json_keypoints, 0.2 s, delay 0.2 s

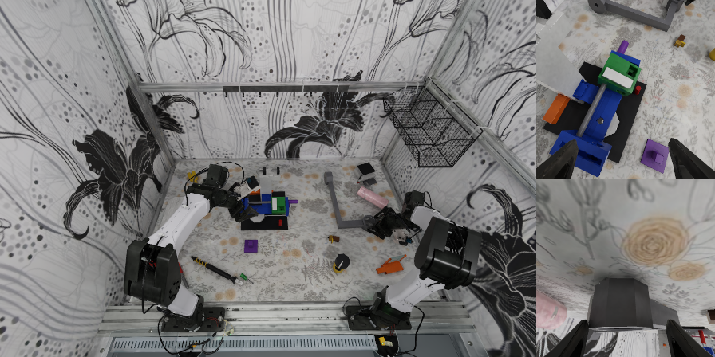R 328 -379 50, 39 33 -86, -74 67 -8, 74. L 337 124 189, 27 -65 -71, -92 -38 0, 82. Camera -129 58 895, 64 0 -77, -1 -100 -1
{"right": {"points": [281.0, -419.1, 153.4, 362.7, -410.7, 54.1, 293.6, -347.7, 46.8]}, "left": {"points": [304.9, 202.1, 274.1, 289.5, 104.3, 189.1, 384.2, 143.4, 188.7]}}

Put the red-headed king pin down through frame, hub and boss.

{"right": {"points": [291.7, -414.4, 137.9, 374.6, -408.9, 39.4, 306.2, -344.8, 30.4]}, "left": {"points": [304.7, 201.9, 274.1, 288.8, 104.1, 188.9, 384.4, 143.4, 188.7]}}
